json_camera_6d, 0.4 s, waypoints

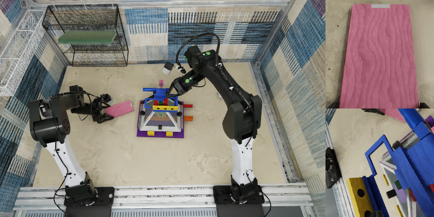R 25 -57 831, -73 50 47, 41 -24 88, 0. L -278 18 1022, 67 13 74, 38 79 -48, 70. Camera 898, -2 -51 -86
{"right": {"position": [0.025, -0.057, 0.831], "rotation": [-0.554, -0.832, 0.033, 0.408, -0.236, 0.882], "gripper": 0.000}, "left": {"position": [-0.278, 0.018, 1.022], "rotation": [0.640, -0.604, -0.475, 0.383, 0.787, -0.484], "gripper": 0.070}}

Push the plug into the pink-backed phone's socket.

{"right": {"position": [0.025, -0.057, 0.832], "rotation": [-0.554, -0.832, 0.033, 0.408, -0.236, 0.882], "gripper": 0.000}, "left": {"position": [-0.293, -0.004, 0.970], "rotation": [0.639, -0.605, -0.475, 0.384, 0.786, -0.485], "gripper": 0.028}}
